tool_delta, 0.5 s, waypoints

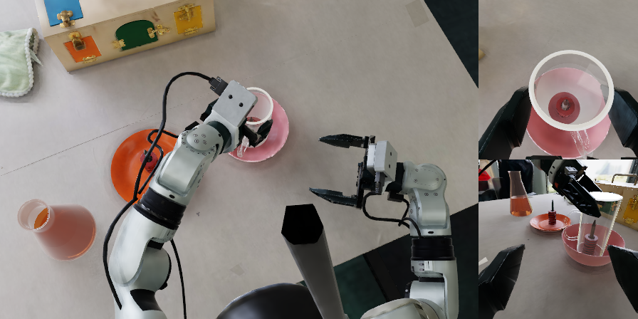R 135 806 240, -98 6 19, 19 3 98, 82. L 22 801 334, 52 57 64, 78 0 -63, 67. Camera 925, 0 96 30, 100 0 0

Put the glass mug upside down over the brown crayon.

R500500500500500500501 L493502506499500501459
